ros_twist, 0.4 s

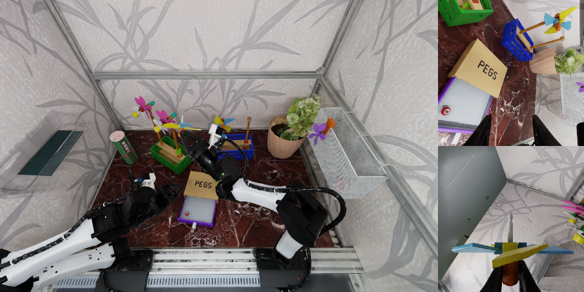R 300 59 425, 53 68 51, 51 23 -83, 17. L 197 104 226, 72 -49 -49, 16 -57 81, 42. Camera -134 -61 878, 65 0 -76, -1 -100 0

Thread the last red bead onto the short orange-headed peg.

right_twist: {linear: {x: 0.000, y: 0.000, z: 0.000}, angular: {x: 0.00, y: 0.00, z: 0.00}}
right_gripper: {position: 0.000}
left_twist: {linear: {x: -0.035, y: -0.034, z: -0.108}, angular: {x: 0.29, y: 0.47, z: 0.07}}
left_gripper: {position: 0.042}
